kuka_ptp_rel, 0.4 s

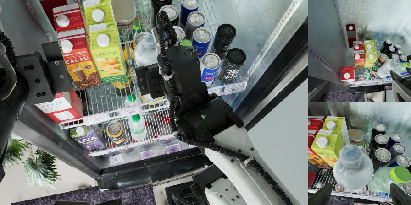R joints 15 50 37 -21 9 5, 297 -106 629, 83 6 -55, 9 -100 2, 90. L joints -16 58 96 -70 -8 -8, 237 117 850, 84 -10 -53, -9 -99 5, 94. Camera -17 -15 1210, 35 -8 -93, -23 -97 0

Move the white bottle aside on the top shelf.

R: PTP_REL {A1 8.85, A2 3.41, A3 -8.34, A4 16.56, A5 14.20, A6 4.40}
R: GRIP(89.5)
